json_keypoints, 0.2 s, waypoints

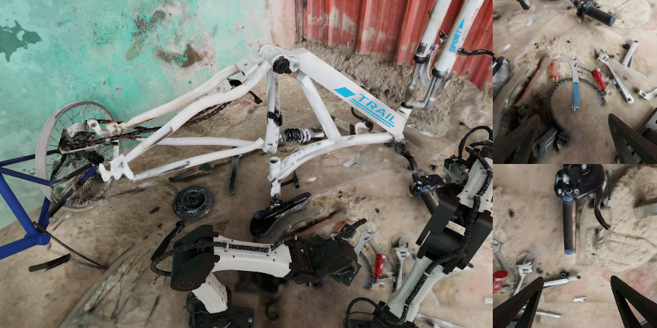R 350 -473 172, 24 -8 -97, 19 -97 13, 93. L 170 -119 141, 58 -44 -69, -62 -79 -1, 93. Camera -249 -10 964, 68 19 -71, 14 -98 -13
{"right": {"points": [321.8, -463.4, 288.1, 339.5, -418.2, 164.6, 361.0, -528.6, 179.3]}, "left": {"points": [100.2, -65.9, 223.1, 134.8, -163.4, 140.1, 204.4, -74.2, 141.4]}}

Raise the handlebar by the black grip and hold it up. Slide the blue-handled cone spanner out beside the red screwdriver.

{"right": {"points": [324.0, -466.8, 279.3, 339.0, -420.0, 155.9, 360.4, -531.2, 169.0]}, "left": {"points": [99.9, -65.3, 223.0, 133.9, -163.3, 139.9, 204.4, -73.6, 141.4]}}
